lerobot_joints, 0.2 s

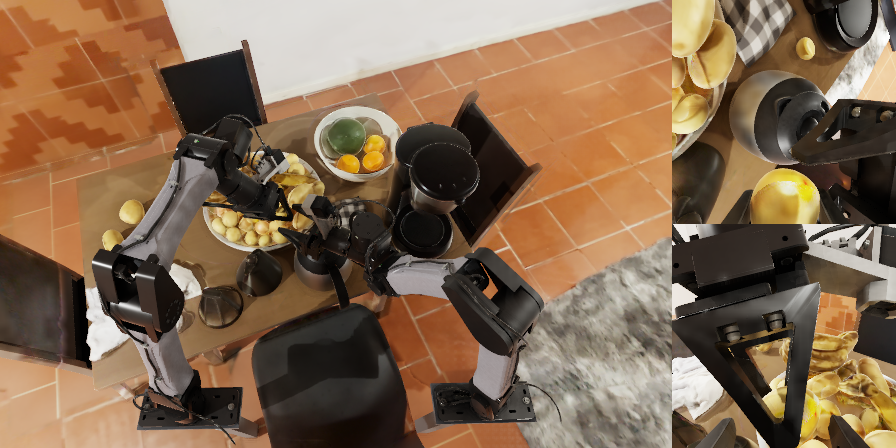R joints 43 107 54 54 -21 -1, 340 92 205, 45 90 0, 90 -45 0, 59. L joints -16 108 107 -78 34 3, 349 112 205, -1 -57 -82, -38 -76 53, 36. Camera -103 4 934, 51 -1 -86, -2 -100 0
{"right_j1.pos": 42.9, "right_j2.pos": 106.9, "right_j3.pos": 53.6, "right_j4.pos": 53.8, "right_j5.pos": -20.7, "right_j6.pos": -0.6, "right_grip.pos": 65, "left_j1.pos": -16.3, "left_j2.pos": 108.2, "left_j3.pos": 107.1, "left_j4.pos": -77.7, "left_j5.pos": 34.0, "left_j6.pos": 3.3, "left_grip.pos": 39}

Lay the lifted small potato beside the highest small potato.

{"right_j1.pos": 43.2, "right_j2.pos": 107.9, "right_j3.pos": 55.4, "right_j4.pos": 51.9, "right_j5.pos": -19.4, "right_j6.pos": -0.7, "right_grip.pos": 66, "left_j1.pos": -16.3, "left_j2.pos": 108.2, "left_j3.pos": 107.1, "left_j4.pos": -77.7, "left_j5.pos": 34.0, "left_j6.pos": 3.3, "left_grip.pos": 0}
